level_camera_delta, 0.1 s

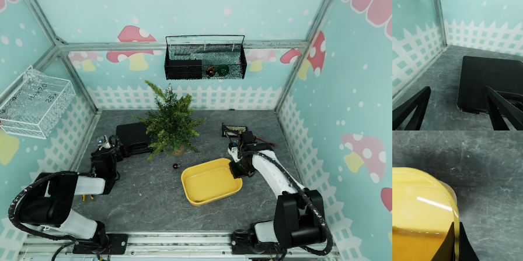R 177 777 381, -15 98 15, 95 10 31, 3. L -411 762 511, -33 27 90, 94 0 34, 91. Camera 873, 0 78 63, 100 0 0

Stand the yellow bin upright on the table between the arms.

R479504478500512498497 L500500500
